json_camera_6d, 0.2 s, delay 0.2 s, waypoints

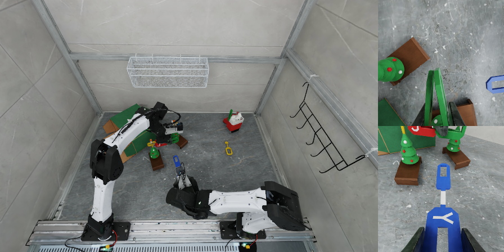R -31 251 779, -24 -28 93, 94 -30 15, 43. L -104 81 893, 38 55 74, 16 75 -64, 25. Camera 876, 2 -65 -76
{"right": {"position": [-0.031, 0.251, 0.779], "rotation": [-0.239, -0.910, -0.339, 0.941, -0.303, 0.148], "gripper": 0.043}, "left": {"position": [-0.104, 0.081, 0.893], "rotation": [0.909, -0.366, -0.198, 0.162, 0.749, -0.643], "gripper": 0.025}}

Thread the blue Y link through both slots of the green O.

{"right": {"position": [-0.036, 0.219, 0.772], "rotation": [-0.092, -0.922, -0.377, 0.972, -0.165, 0.167], "gripper": 0.000}, "left": {"position": [-0.104, 0.081, 0.893], "rotation": [0.911, -0.365, -0.191, 0.168, 0.753, -0.636], "gripper": 0.013}}
